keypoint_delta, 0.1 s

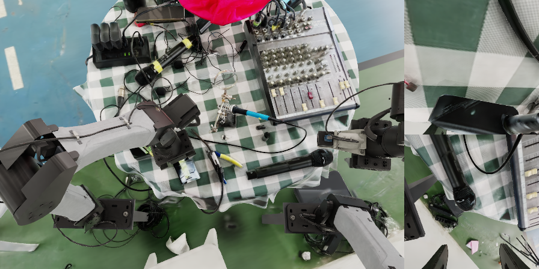R 345 629 163, -6 98 18, 10 -18 98, 56. L -57 780 164, 21 96 -18, 91 -12 41, 53. Camera 803, 0 96 29, 100 0 0

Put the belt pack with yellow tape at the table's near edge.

R500500500500501496500499504 L500500500463505483537495516
